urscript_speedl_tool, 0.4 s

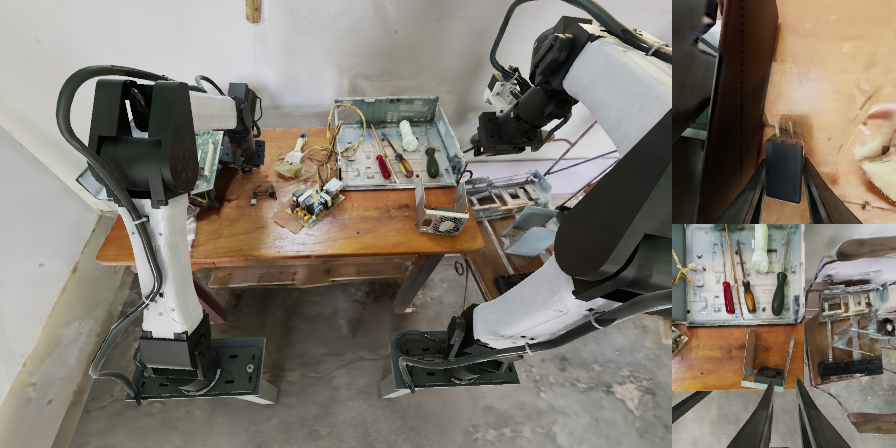R 309 362 446, 0 91 42, 100 -1 3, 20. L -238 532 583, -18 90 40, 98 16 8, 34. Camera 560, 2 81 58, 100 -2 0

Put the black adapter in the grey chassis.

speedl(in_tool([-0.030, 0.019, -0.035, -0.01, -0.02, 0.03]), a=5) # right
rq_move(196) # right
speedl(in_tool([0.016, -0.008, -0.054, 0.00, 0.00, 0.00]), a=5) # left
rq_move(255) # left
